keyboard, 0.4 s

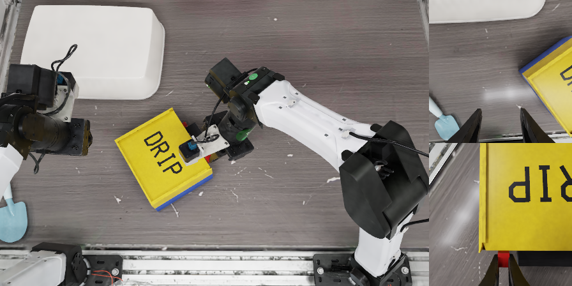R -17 768 241, -42 87 -26, -53 0 85, 12. L -287 695 253, 3 96 26, 100 -1 -8, 48. Camera 851, -2 94 33, 100 2 0

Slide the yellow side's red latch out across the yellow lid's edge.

R> x12 L> x1
